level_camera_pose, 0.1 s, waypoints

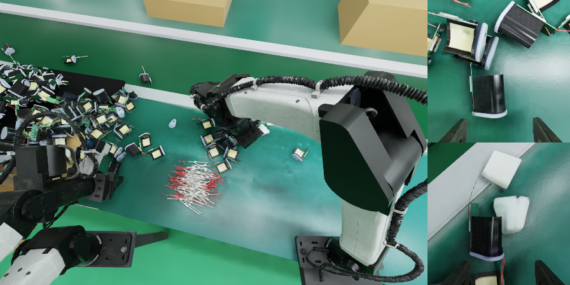R 106 522 272, 43 87 23, 55 -5 -83, 60. L -303 524 129, 12 89 43, 97 -2 -23, 61. Camera 557, -1 91 41, 100 1 0
R526630318543587523555495417060 L424631282512589543597498477061

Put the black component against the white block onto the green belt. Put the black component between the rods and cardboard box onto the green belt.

R527634322540588527558499418060 L423633287510588546598500480061
